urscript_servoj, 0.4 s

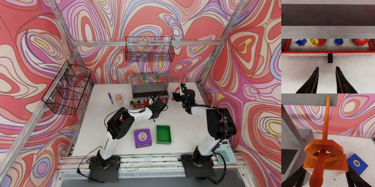R joints 5 100 50 28 -3 -1, 489 -257 141, 91 12 -39, 14 -99 0, 76. L joints -52 121 84 -19 -39 -43, 392 -24 80, 75 4 -65, 6 -100 1, 35. Camera -140 69 891, 64 -1 -77, -2 -100 -1
servoj([0.0810, 1.7391, 0.8653, 0.4851, -0.0513, -0.0221]) # right
rq_move(54) # right
servoj([-0.9137, 2.1118, 1.4670, -0.3249, -0.6756, -0.7492]) # left
rq_move(161) # left

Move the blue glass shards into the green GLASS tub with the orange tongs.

rq_move(55) # right
servoj([-0.9294, 2.1569, 1.5229, -0.3676, -0.6966, -0.7797]) # left
rq_move(160) # left
